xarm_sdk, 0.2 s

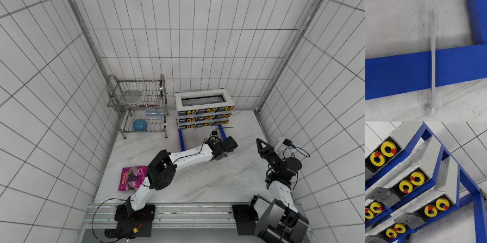R 293 -351 233, 95 30 2, 24 -70 -67, 35. L 296 -146 124, 52 -22 -82, -2 -97 25, 24. Camera -115 57 887, 64 0 -77, 0 -100 0
right.set_servo_cartesian([292.5, -351.2, 232.7, -88.0, -47.8, -73.8])
right.set_gripper_position(323)
left.set_servo_cartesian([296.3, -146.0, 123.6, 163.2, -30.8, 7.6])
left.set_gripper_position(225)

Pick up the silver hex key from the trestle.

right.set_servo_cartesian([292.5, -351.1, 233.0, -88.1, -47.9, -73.8])
right.set_gripper_position(321)
left.set_servo_cartesian([299.1, -146.6, 122.6, 163.0, -31.2, 7.9])
left.set_gripper_position(223)
